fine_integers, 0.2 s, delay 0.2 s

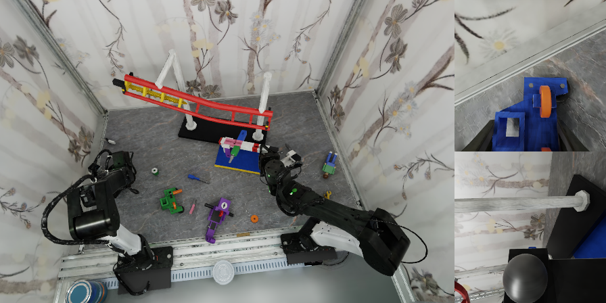R 311 -168 197, 97 7 -24, -24 -4 -97, 19. L 287 469 45, 15 69 -71, 88 -41 -22, 60. Camera -129 -4 961, 50 -3 -86, -10 -99 -2
31082,-16807,19748,-14428,13128,-10593,1939,28675,46870,4460,-21397,-12321,-6856,6020

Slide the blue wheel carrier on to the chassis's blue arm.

31076,-16808,19732,-14434,13125,-10589,395,29048,46980,6872,-21264,-12398,-7140,4682
